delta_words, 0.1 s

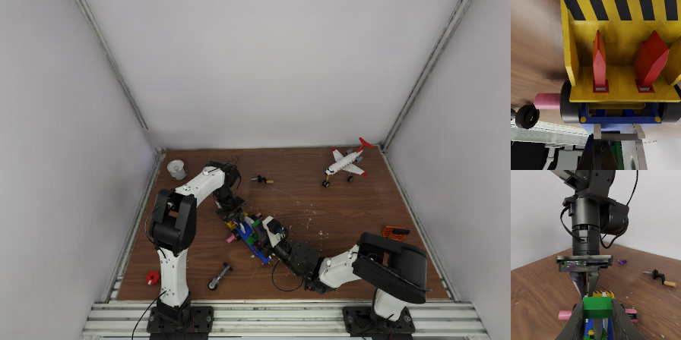R -19 721 355, -67 2 74, 74 2 67, 27. L -90 804 401, 32 87 -37, 76 0 65, 6. Camera 879, -3 77 64, 100 4 0

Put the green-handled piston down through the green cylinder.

R right 1 down 4 away 2 tipaway 1 ccw 1 tipleft 1 close 11 L close 6
